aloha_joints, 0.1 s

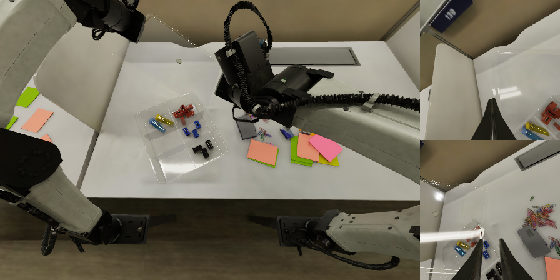R joints 43 96 80 -29 25 53, 386 -49 206, 76 12 -64, -17 -91 -38, 27. L joints -13 113 120 -50 -16 21, 531 232 286, 75 10 -65, -25 -87 -43, 1. Camera 57 5 554, 41 1 -91, 1 -100 -1
[-0.232, 1.979, 2.101, -0.865, -0.273, 0.359, 0.01, 0.748, 1.680, 1.402, -0.510, 0.436, 0.919, 0.29]

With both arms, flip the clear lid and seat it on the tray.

[-0.233, 1.954, 2.080, -0.817, -0.104, 0.470, 0.00, 0.690, 1.658, 1.474, -0.584, 0.182, 0.894, 0.30]
